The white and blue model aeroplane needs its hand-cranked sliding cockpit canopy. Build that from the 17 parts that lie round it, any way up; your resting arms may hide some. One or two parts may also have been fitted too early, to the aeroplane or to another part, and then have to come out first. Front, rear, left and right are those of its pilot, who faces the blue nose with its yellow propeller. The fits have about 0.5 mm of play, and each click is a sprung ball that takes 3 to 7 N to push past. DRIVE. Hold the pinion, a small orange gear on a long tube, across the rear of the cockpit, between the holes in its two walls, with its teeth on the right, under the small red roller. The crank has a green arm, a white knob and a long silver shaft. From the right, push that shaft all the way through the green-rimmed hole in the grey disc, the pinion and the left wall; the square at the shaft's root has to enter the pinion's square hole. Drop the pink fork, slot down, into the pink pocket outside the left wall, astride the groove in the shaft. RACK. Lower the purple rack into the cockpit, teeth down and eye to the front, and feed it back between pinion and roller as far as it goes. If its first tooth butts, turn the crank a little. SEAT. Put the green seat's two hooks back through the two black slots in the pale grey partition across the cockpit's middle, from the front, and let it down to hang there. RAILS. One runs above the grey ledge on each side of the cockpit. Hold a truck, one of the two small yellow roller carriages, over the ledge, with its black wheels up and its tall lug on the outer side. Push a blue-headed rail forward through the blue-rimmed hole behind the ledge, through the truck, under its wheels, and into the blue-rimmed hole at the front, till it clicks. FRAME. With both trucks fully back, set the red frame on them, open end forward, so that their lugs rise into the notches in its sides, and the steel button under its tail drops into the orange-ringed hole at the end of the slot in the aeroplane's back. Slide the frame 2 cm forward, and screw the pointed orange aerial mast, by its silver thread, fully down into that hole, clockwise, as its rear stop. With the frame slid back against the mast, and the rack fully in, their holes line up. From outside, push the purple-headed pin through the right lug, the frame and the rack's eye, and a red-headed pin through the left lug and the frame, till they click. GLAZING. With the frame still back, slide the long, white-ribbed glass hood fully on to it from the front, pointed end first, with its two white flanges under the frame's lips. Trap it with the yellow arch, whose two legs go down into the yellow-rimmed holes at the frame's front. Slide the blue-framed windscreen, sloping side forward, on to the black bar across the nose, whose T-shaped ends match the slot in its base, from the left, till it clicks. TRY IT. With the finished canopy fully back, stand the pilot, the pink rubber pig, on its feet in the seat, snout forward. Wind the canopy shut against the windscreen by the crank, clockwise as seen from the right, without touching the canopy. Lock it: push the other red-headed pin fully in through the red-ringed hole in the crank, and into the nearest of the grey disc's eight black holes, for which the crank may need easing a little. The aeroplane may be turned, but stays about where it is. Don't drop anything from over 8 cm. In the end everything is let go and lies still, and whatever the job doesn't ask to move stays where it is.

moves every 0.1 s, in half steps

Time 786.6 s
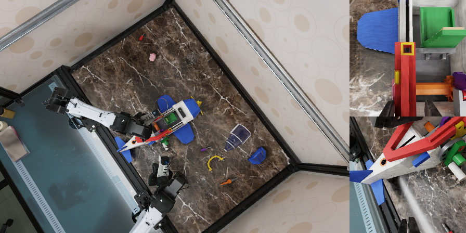C581 R482794239461568563589546505003 L477809291543587524550499414032

L501498506
L503498507505496496500
L503498507505496496500
L503498510505496496500
L503496510505496496500
L503496510505496496500
L503496510505496496500
L503496510505496496500
L504496508505496496500
L503496507505496496500
L504496508505496496500
L503496510505496496500
L503496510503496495500
L503496510503496495500
L503496507505496496500
L503496507505496496500
L503496507505496496500
L503496510505496496500
L503496510505496496500
L503496510505496496500
L503496510505496493500
L503496510505496493500
L503496510505496496500
L503496510505496496500
L503496510503496495500
L504496508503496495500
L504496508503496495500
L499488504503496495500
L493478503505496496500
L484460498503496495500
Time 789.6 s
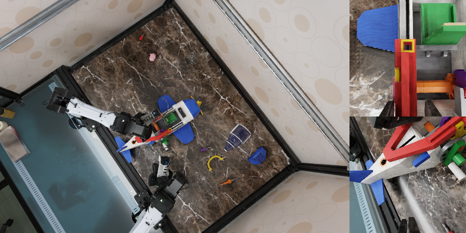C581 R482794239461568563589546505003 L476809291541588523550500413032

L479444495505496493500
L476442495503494492500
L480444500504494491500
L487460508504492491500
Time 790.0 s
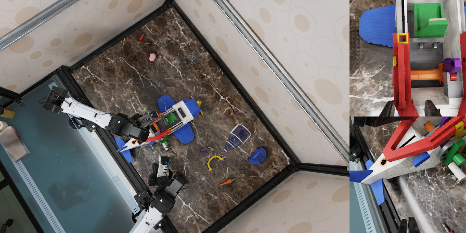C581 R482794239461568563589546505003 L474803288542588522548499412032

L491474513505492493500
L495480514505492493500
L499480512506492492500
L502478511504492491500
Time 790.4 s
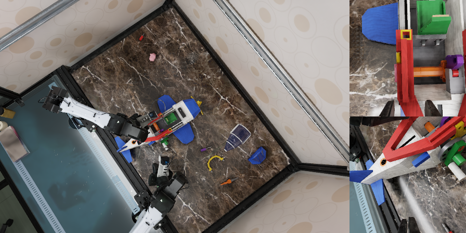C581 R482794239461568563589546505003 L473803288540589523549500413032

L502478511504492491500
L502480511504492491500
L502480511504492491500
L503480510505492489500
L505480511505492489500
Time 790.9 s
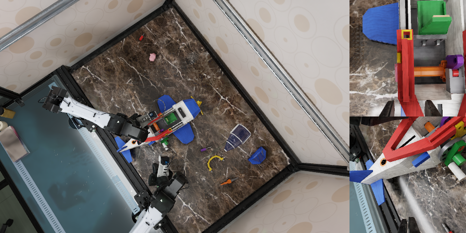C581 R482794239461568563589546505003 L472803288540589523549500413032

L505480511505494489500
L505480511504494491500
L505480511504494491500
L505480511504494491500
L502482511504494491500
L502482511504494491500
L503482510504494491500
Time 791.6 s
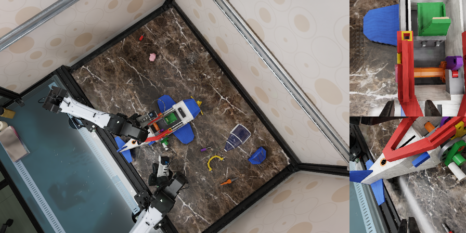C581 R482794239461568563589546505003 L473802289540588523549501413032

L503484510504494491500
L501484508504494491500
L501484508501494491500
L501484508501494491500
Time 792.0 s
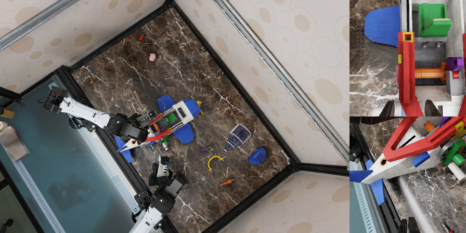C581 R482794239461568563589546505003 L473802289541588524550501413032

L503484507501496491500
L503486507503496492500
L503486507503496492500
L503486507503496492500
R517508507501504496500 L500468507503496492500
R532514513500510493500 L500450507503496492500
R569530525500520486500 L506416516502494494500
R597546533500530480500 L509394526501492496500
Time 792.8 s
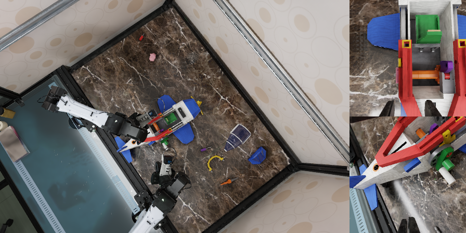C581 R488795242467568566590543502003 L474794289543587524550499413032

R629560533499542474500 L525430572501486498500
R647566529499548470500 L534482613503480507500
R662560518502556467500 L536534646503478512500
R671554509502560462500 L538552643502484514500
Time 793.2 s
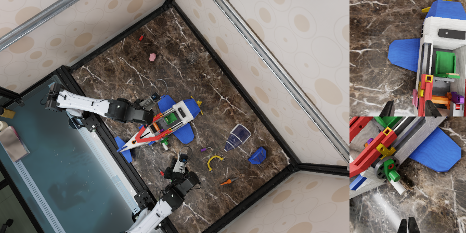C581 R508804245491571570593532480003 L480788307540587530562499422032

R673548489505564459500 L539552634499490509500
R673544474506566457500 L540548632498492503500
R673542454507572456500 L532546634497492500500
R670538445507574456500 L525546636498494499500
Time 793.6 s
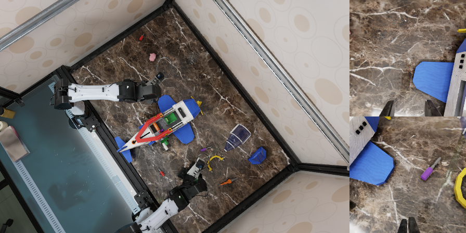C581 R532813240526569568585517450003 L483795331532588534570502429032

R665534431511576454500 L514544638498494499500
R662526422512578452500 L507546641500494497500
R642508395515582449500 L496546640500494497500
R627488374516586443500 L489546639501494496500
